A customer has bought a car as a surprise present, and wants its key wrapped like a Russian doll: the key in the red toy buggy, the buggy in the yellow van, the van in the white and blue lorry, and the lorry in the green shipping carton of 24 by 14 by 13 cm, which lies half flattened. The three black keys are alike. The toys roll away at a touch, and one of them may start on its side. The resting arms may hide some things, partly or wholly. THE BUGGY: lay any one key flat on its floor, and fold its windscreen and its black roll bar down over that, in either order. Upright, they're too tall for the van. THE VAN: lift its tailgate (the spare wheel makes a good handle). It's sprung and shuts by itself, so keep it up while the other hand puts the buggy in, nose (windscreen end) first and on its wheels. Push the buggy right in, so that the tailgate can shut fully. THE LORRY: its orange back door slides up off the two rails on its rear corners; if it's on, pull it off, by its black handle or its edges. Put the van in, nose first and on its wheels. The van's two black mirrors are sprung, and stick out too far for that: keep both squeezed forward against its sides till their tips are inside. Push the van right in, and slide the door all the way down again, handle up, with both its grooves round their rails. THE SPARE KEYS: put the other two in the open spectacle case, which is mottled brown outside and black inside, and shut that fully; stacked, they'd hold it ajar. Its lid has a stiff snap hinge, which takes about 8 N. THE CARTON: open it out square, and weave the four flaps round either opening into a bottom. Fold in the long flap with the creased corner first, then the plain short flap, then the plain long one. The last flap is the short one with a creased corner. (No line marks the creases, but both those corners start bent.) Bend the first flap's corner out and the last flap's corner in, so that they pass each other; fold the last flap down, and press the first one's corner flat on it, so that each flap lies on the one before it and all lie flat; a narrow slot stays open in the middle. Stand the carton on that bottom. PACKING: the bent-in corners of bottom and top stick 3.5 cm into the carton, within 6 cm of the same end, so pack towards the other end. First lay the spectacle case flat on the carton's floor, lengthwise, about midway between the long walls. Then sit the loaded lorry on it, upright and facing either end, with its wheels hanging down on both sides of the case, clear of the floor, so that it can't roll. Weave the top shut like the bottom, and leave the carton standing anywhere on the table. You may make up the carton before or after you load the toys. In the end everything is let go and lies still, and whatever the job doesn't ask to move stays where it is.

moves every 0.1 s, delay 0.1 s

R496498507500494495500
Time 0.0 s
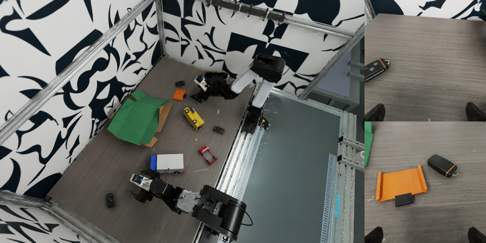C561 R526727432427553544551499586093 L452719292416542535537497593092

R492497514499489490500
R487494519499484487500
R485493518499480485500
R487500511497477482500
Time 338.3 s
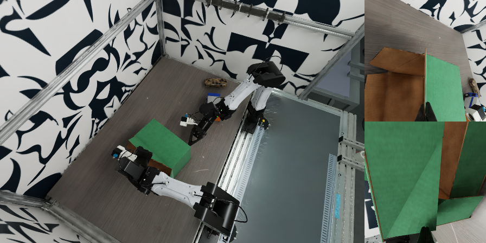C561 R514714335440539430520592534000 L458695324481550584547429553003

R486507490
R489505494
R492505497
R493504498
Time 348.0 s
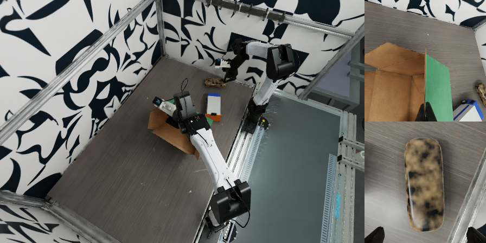C561 R572718454464593507510497599090 L491671357459566563550459576002

R505505504497496496500 L496492501505498500498
R505505503496496496500 L497492501504498500498
R504503500496498497500 L497492501504498500498
R503502498496499497500 L497492501504498500498
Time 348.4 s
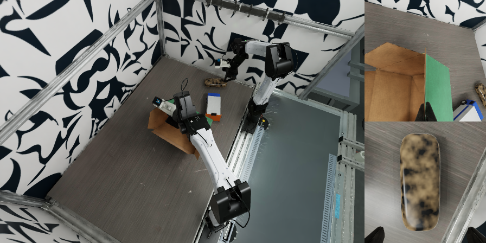C561 R573719456466594506505496600090 L491671357459566563550458576002

R503501496496500498500 L497492501504498500498
R503501496496500498500 L497492501504498500498
R502501497496501498500 L497492501504498500498
R502501497496501498500 L497493501504498500498
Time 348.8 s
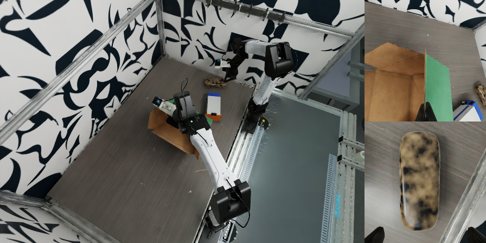C561 R573720456466594505504496600090 L491671358459566563549458576002

R502501496496501498500 L497493501504499500498
R502501496496501498500 L498494500
R502501496496501499500 L499495499
R502501496496501499500 L500496499
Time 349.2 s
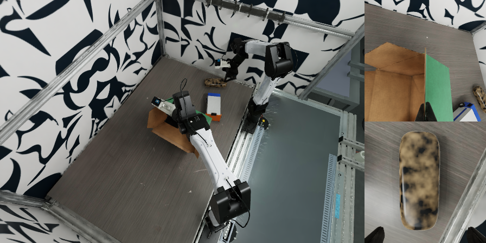C561 R573720456466594506504495600090 L490670358458565564548456576002

R502501496496501499500 L501496499
R502501496496501499500 L501497499
R501501496496501499500 L501497499
R501501497496501499500 L501497499
R501501498497501499500 L501497499
R500500498497501499500 L501498499
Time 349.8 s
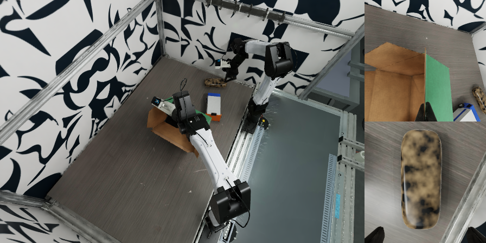C561 R573720456467594504504497600090 L490670358458564564548456576002

L502498499
L501498499
L502498499
L502498499
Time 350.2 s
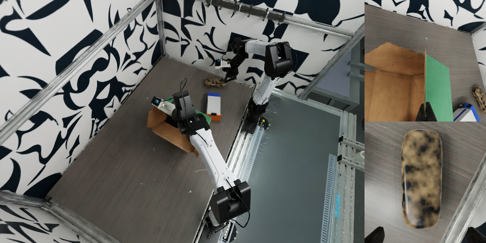C561 R573720456467594504504498600090 L490670358458564564548456576002

L502498498
L502498498
L502498498
L502498499
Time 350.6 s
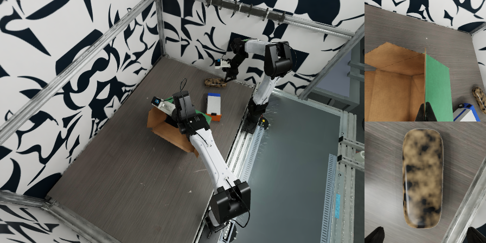C561 R573720456468595502504499600090 L490670358458564564548456576002

L502498499
L502498498
L503499500494500504498
L504501502488500508498
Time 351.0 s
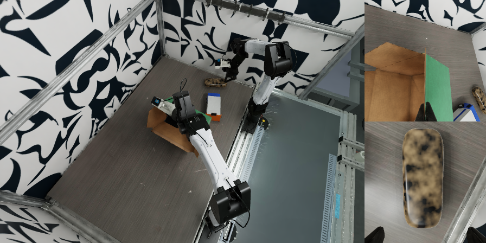C561 R574720456468595502505499600090 L490670358458564564548456576002

L504502503482500511498
L506508505478501513498
L506516502474500514498
L505520498472500514498
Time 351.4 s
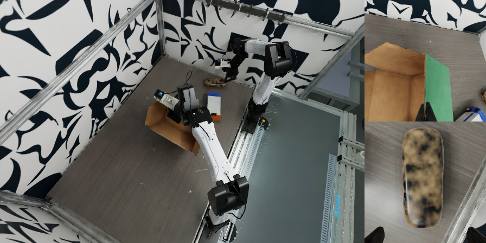C561 R574720456468595502505499600090 L491667361451566557551469580002

L504522497472499514498
L503523496472499515498
L502526495473499515498
L502528495473500515498
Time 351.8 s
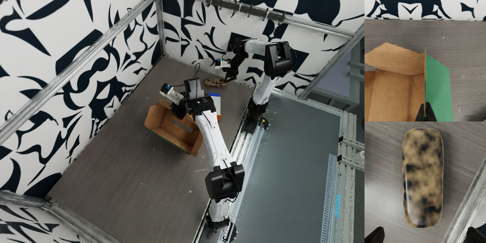C561 R574720456468595502505499600090 L492672363442570542553492585002

L502531494474500514498
L502531495475500514498
L502530495478500512498
L501529495481500511498
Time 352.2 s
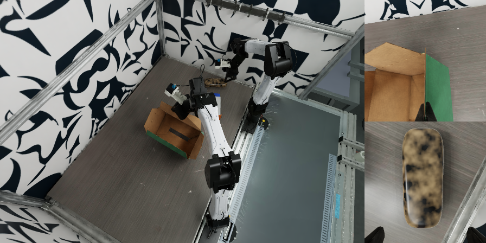C561 R574720456468595502505499600090 L493680364435570529552515584002

L498526494487500508498
L497525492491500505498
L497523492492500504498
L498520491494500502498
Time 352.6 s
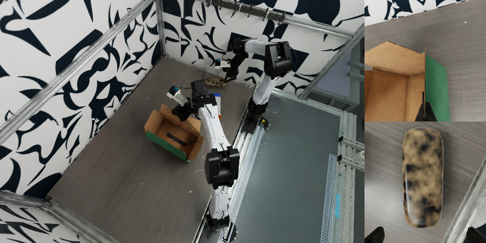C561 R574720456468595502505499600090 L493687365431569523551523583002

L499515492496500502498
L500514492497500501498
L500509492497500501498
L500505492498500501498
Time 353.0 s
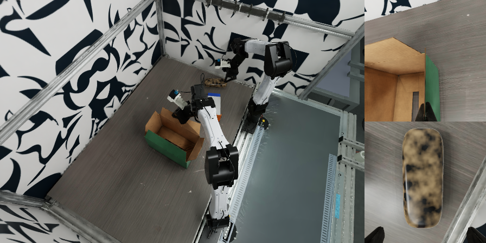C561 R574720456468595502505499600090 L493693365431569522551524583002

L499505492499501500498
L499507491
L499507492499501499498
L499507492
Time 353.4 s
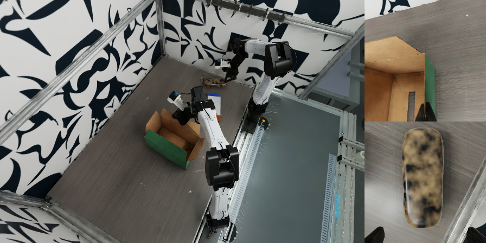C561 R574720456468595502505499600090 L493694364432569524551522583002

L499507493497500500498
L499507493496500501498
L499507493495500501498
L499507493495500501498
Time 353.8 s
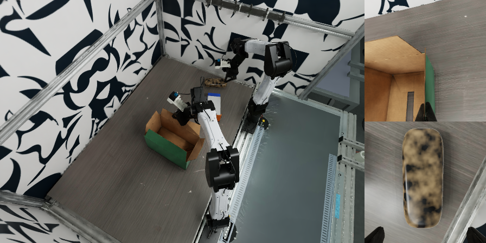C561 R574720456468595502505499600090 L493694364432569526552520583002

L499507493495500501498
L499507493495500501498
L499507493495500501498
L499507493495500501498
L499507493496500501498
L499507493496500501498
L499507493496500501498
L499507494495500501498
L499507494495500501498
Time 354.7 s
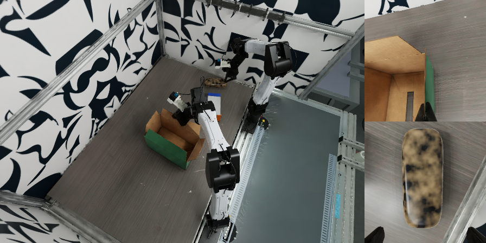C561 R574720456468595502505499600090 L493694364432569526552519583002

L499507494495500500498
L499507494495500500532
L499507494495500501532
L499507494495500501522
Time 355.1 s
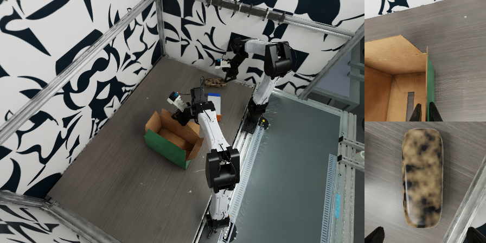C561 R574720456468595502505499600090 L493694364432569526552520583022

L499506495496500500500
L500505496496500500500
L500504497496500500500
L503490501496500500500
L507476506497501500500
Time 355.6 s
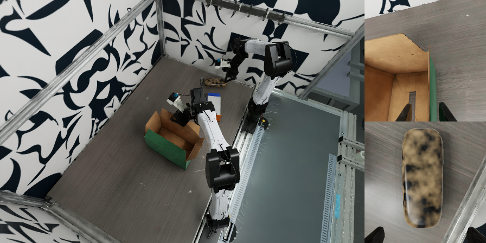C561 R574720456468595502505499600090 L493695363432569525552521583033

L508461509
L507457506497500500500
L508467500494501500500
L509480495492501499500
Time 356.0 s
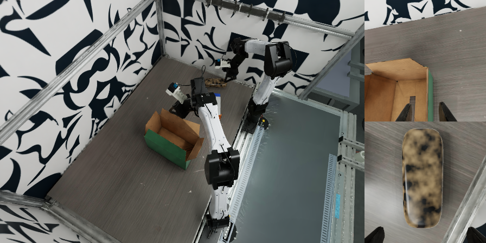C561 R574720456468595502505499600090 L492679367431567528551517584033

L508492492490501499500
L507495494491500499500
L507497496492500499500
L507497496493500499500
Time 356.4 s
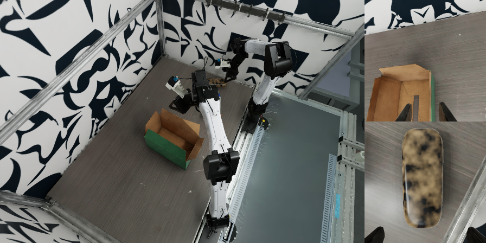C561 R574720456468595502505499600090 L493672367431567527551519584033

L507502496494501499500
L507505496495501499500
L507508497495501499500
L507507498496501499500
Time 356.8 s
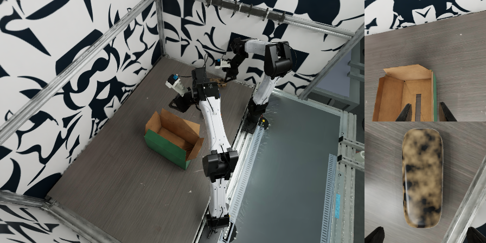C561 R574720456468595502505499600090 L493670366431568525551521583033

L507507499496501499500
L507507499496501499500
L507507500497501499500
L507506500497501499500
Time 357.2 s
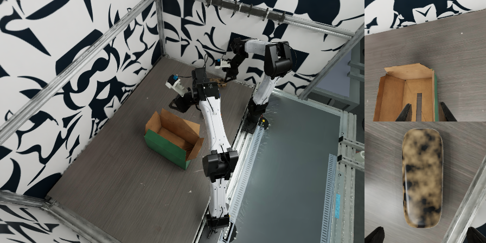C561 R574720456468595502505499600090 L493670366431568525551522583033

L506506500497501499500
L506506501497501499500
L507506501
L507506501
L506506501
L506506501
L506506501
L506506501
L506506501
L506506501
L506506501
L506506501
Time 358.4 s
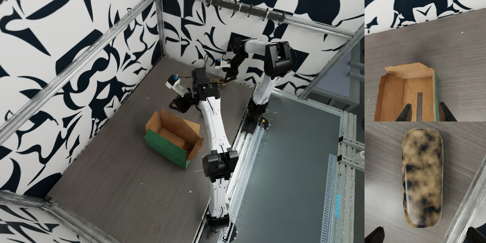C561 R574720456468595502505499600090 L493671365431569524551522583033

L505505502
L503505501
L503505502
L503503502
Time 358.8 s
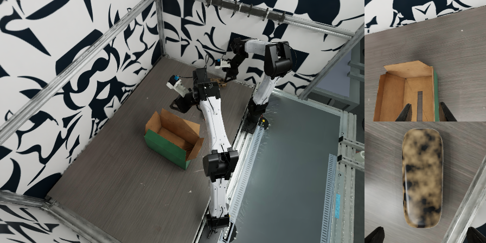C561 R574720456468595502505499600090 L494671365432569524552523582033

L502503502
L502503502
L497501488503500500507
L491500474505500500507
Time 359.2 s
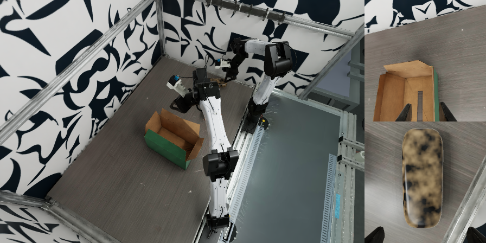C561 R574720456468595502505499600090 L494672365432569523552524582034

L487495464508501501500
L483478464515501502500
L481474467519502502500
L486481476516503502500
